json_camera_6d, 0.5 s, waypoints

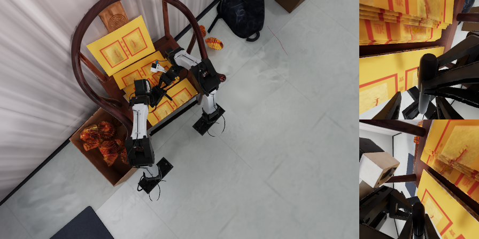R -112 -176 1075, -64 69 34, 22 -26 94, 15. L -95 -139 1073, 50 -25 83, 55 -64 -53, 49. Camera 1602, 0 -18 -98
{"right": {"position": [-0.112, -0.176, 1.075], "rotation": [-0.735, -0.678, -0.017, 0.222, -0.263, 0.939], "gripper": 0.015}, "left": {"position": [-0.095, -0.139, 1.073], "rotation": [-0.664, -0.726, 0.182, 0.553, -0.640, -0.533], "gripper": 0.049}}

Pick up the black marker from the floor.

{"right": {"position": [-0.080, -0.202, 1.091], "rotation": [-0.739, -0.673, 0.033, 0.432, -0.435, 0.790], "gripper": 0.000}, "left": {"position": [-0.099, -0.103, 1.015], "rotation": [-0.701, -0.703, 0.122, 0.571, -0.655, -0.495], "gripper": 0.051}}
